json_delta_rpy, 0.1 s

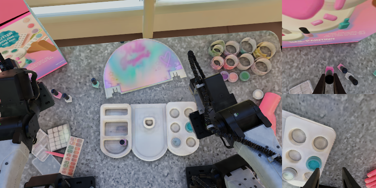R 157 -187 81, 16 2 -99, 27 -96 3, 37. L 269 273 116, 55 21 -81, 38 -93 1, 14. Camera 56 -4 815, 25 -2 -97, -9 -100 0

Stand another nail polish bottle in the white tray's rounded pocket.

{"right": {"position": {"x": 5.6, "y": -13.6, "z": 1.0}, "rotation": {"roll": -0.2, "pitch": 0.6, "yaw": 0.1}}, "left": {"position": {"x": -4.2, "y": -14.7, "z": 3.8}, "rotation": {"roll": 0.0, "pitch": 0.2, "yaw": -1.3}, "grip": 0.09}}
